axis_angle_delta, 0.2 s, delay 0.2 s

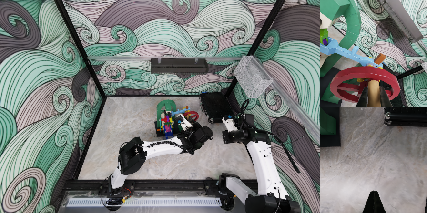R 235 -321 190, 46 6 -88, 14 -99 0, 0. L 319 -114 248, 98 1 -18, 14 -71 69, 16. Camera -126 57 887, 64 0 -76, 0 -100 0

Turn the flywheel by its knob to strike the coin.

right position: 0.0 0.0 0.0; rotation: -0.52 -0.79 0.33 0.1; gripper: 0.0
left position: -0.1 -0.6 0.0; rotation: -0.64 0.07 -0.76 1.4; gripper: 1.1
